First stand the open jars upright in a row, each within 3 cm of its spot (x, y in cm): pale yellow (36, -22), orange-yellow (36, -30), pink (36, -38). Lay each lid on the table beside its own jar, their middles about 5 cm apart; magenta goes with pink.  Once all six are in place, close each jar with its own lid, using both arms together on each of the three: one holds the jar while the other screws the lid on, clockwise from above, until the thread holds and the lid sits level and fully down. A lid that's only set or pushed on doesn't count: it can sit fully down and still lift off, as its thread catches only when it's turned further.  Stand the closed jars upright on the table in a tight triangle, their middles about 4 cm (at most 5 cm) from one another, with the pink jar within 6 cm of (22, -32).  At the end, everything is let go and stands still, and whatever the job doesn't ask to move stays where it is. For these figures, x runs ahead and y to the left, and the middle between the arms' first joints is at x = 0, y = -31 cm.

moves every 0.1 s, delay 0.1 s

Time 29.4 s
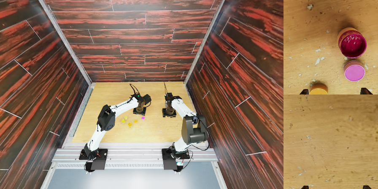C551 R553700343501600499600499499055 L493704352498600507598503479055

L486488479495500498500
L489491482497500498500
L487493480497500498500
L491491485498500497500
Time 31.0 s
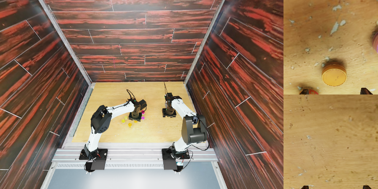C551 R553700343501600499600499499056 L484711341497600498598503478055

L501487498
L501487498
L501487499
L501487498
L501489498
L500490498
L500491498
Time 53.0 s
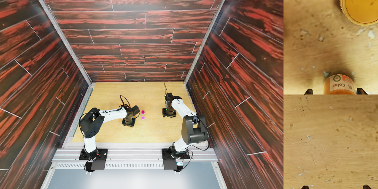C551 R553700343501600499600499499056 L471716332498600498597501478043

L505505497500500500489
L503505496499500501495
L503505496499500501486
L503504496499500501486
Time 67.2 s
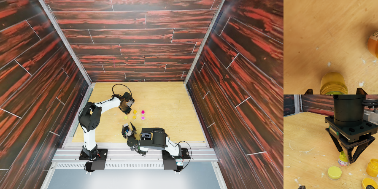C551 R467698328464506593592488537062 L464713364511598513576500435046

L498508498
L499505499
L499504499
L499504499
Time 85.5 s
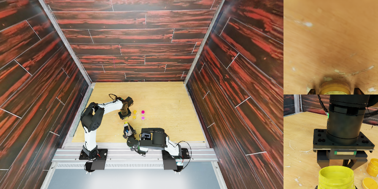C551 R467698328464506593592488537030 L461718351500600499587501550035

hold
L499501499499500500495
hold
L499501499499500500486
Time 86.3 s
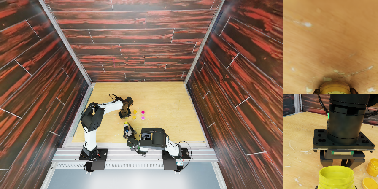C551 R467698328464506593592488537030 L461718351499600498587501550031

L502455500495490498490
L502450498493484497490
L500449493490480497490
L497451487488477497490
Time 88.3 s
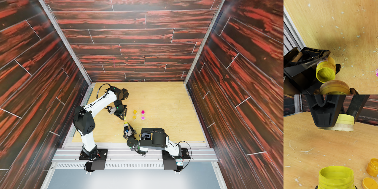C551 R467698328464506593592488537030 L463683333518592464526530592031

L507495490500495495490
L507494490500496495490
L505492492501497496490
L505490494501498496490
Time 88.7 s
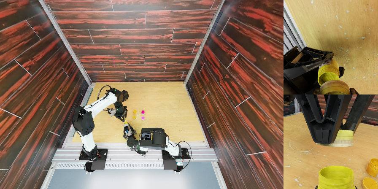C551 R467698328464506593592488537030 L464685331520591463523532592031

L504489495501498496490
L503489495501498496490
L503488495501499496490
L503488495501499496490
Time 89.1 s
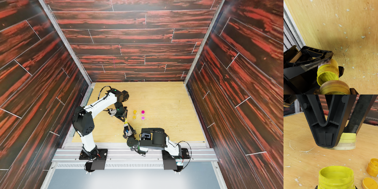C551 R467698328464506593592488537030 L465685331521591464522532592031

L502488495501499496490
L502488495501499496490
L502488495501499496490
L502488495501499496490
L502489495501499497490
L502490495
L501494496
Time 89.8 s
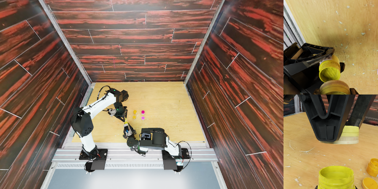C551 R467698328464506593592488537030 L465683331523591465523530593031

L501497497
L501498497
L501498497
L501498497
L501498497
L500498497
L500498498
L500498498
L499498498
L499498498
L499498499
L499498499
L499498498
L500503496
L501509495
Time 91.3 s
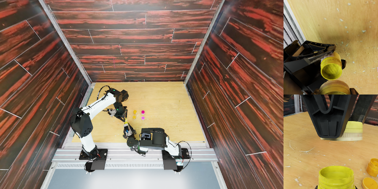C551 R467698328464506593592488537030 L465683330523591465522530593031

L502513494
L503513496500500498490
L504509499
L504506501502499498490
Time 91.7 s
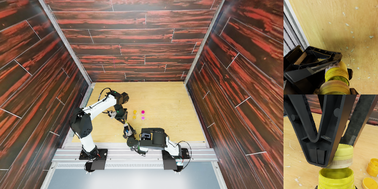C551 R467698328464506593592488537030 L465687327522590463522532592031

L505504501502500498490
L504504500
L504505499
L503507499
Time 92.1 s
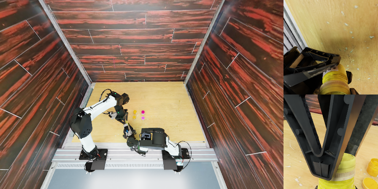C551 R467698328464506593592488537030 L466689327524590464523531592031

L503508498
L503506499
L503504499505513495490
R501498501 L502503499508527490490
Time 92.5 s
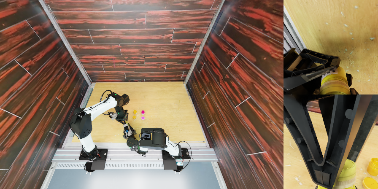C551 R467699328464507593592488537030 L466690327524590464523530592031

R500498501 L502503499511539485490
R500498501 L502503498512546483490
R500498501 L501503498510536487490
R500498501 L501503498506524492490
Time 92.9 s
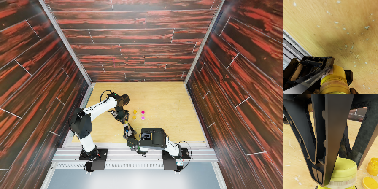C551 R467699328464507593592488537030 L467691327524591465557516581031

R500498501 L501503498503513495490
R500498500 L501503498502508498490
R500498500 L501503498501505499490
R500498500 L501503498501504499490
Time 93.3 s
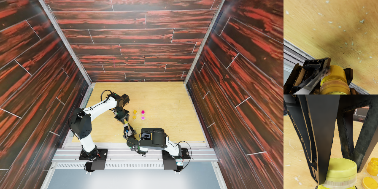C551 R467699328464507593592488537030 L467691327524591465564512576031

R500498501 L501503498501504499490
R500498501 L501503498500504499490
R500498501 L501503498500503500490
R500498500 L501503498
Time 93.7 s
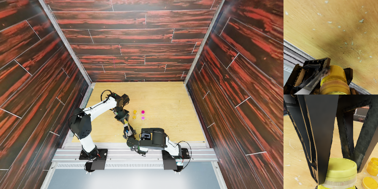C551 R467699328464507593592488537030 L467691327524591466565511575031

R500498500 L501503498
R500498500 L501503498
R500498500 L501503498
R499492501500500503490 L502506497
R498488501501500505490 L503509496
R497486501501500507490 L503510496
R496484501501500508490 L502508496504518494490
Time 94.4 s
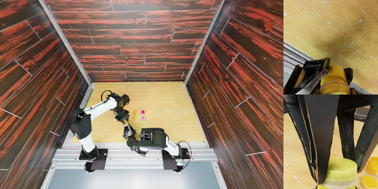C551 R467700328464508593592486537030 L467691327524591466566510575031

R495483501501500508490 L501507496508535488490
R495483501501500508490 L501507496512549483490
R495482501501499509490 L501507496514556480490
R495482501501499509490 L501506497515559479490
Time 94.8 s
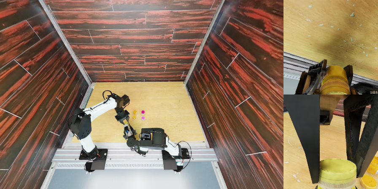C551 R467700328464508593592486537030 L467692326524591466588494546031

R495482501501500509490 L501504498515560478490
R496483501501500508490 L501503498515560478490
R496483502501500508490 L501503499516561478490
R496483502501500508490 L501503499516562477490
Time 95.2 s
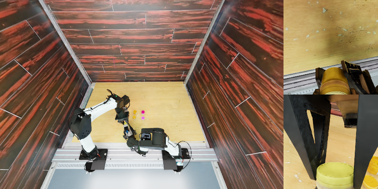C551 R467700328463508593592486537030 L467692326524591466597474498031

R496483502501500508490 L501503499516563477490
R496483502501500508490 L500503499516564477490
R496483502501500508490 L500503499517564477490
R496483502501500508490 L500504500517565477490
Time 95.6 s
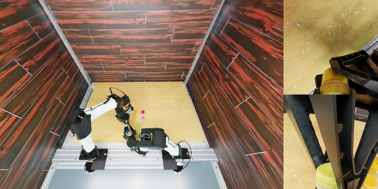C551 R467700328464507593592486537030 L467692326524591466573460444031

R496483502501500508490 L499504500517566476490
R495483502501499508490 L499504500518568476490
R494484501501498508490 L498504499518568477490
R494484501501498508490 L498505499518568477490
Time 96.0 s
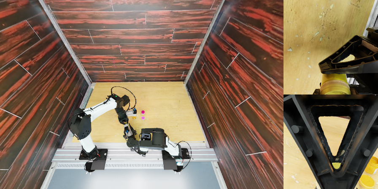C551 R468699328466507594593486535030 L468692326526590466523460411031

R493484501500497509490 L497505500519571476490
R492484500500497510490 L496505500516556482490
R492484500500497511490 L495506501511540489490
R492487499500496509490 L495504503507522496490
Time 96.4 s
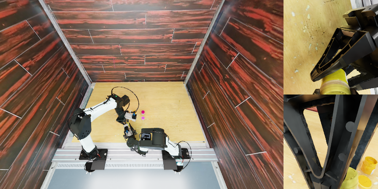C551 R468699328467507594593484534030 L469692325528589465468474409031

R493490499499496508490 L494503504504511500490
R493493499499496506490 L493501505502504503490
R494496498499496505490 L493499505501500504490
R494496498499497504490 L493499505501500504490
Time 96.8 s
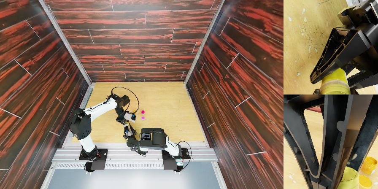C551 R468699328466507594593484534029 L468692325527590465465475410031

R495496499499497504490 L494500506501501504490
R496496499499498504490 L495500506501501503490
R497497499499498503490 L495500506501501503490
R497497499499498503490 L495500506502502502490
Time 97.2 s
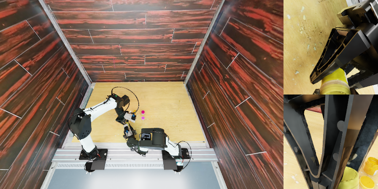C551 R468699328465507593592485536029 L468691325526590464466474409031

R497497500499498503490 L495500506502502502490
R497497500499498503490 L496500506502502502490
R497497499499499503490 L496500506502502502490
R498497500 L496500506502502502490
R498497500 L496500506502502502490
R498497500 L496500506502502502490
R498497500 L496500506
R498498499 L497501506
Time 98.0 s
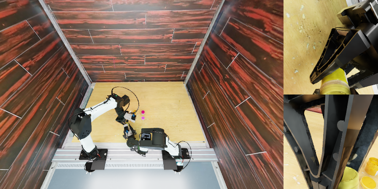C551 R467699328465507593592487536029 L468691325525590464467473410031

R499498499 L498501505
R499498500 L498501505
R499498500 L498501505
R499498500 L498501505
R499498499 L499501504
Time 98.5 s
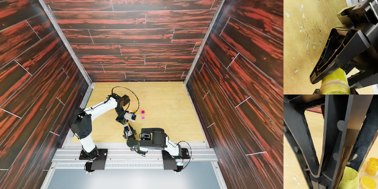C551 R467699328465507593593487536029 L468691325525590464467473410031

R499498499 L499501503
R499498499 L499501502
L499501502
L499501502
L499501503
L499501503
L499501502
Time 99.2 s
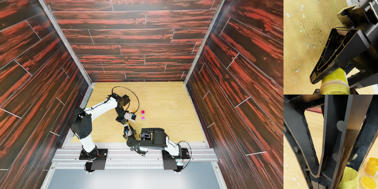C551 R467699328465507593593487536029 L468691325525590464466473410031

L499501502
L499501502
L499501502
R502506499500499497490 L497495505501499501490
R503512498499499493490 L496490507500496502490
R504514498499499493490 L496489506500496502490
